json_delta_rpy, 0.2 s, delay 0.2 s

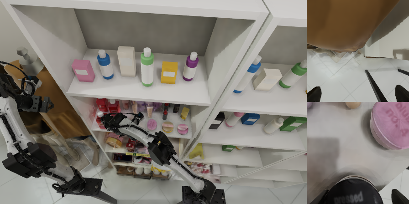R 320 69 383, 41 -34 -85, -62 -78 2, 78. L 278 477 662, 47 -2 -88, -1 -100 2, 94. Camera -110 -46 1315, 57 2 -82, 7 -100 2

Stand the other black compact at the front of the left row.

{"right": {"position": {"x": 2.1, "y": 7.7, "z": 1.7}, "rotation": {"roll": 0.5, "pitch": -0.4, "yaw": 0.3}, "grip": 0.77}}
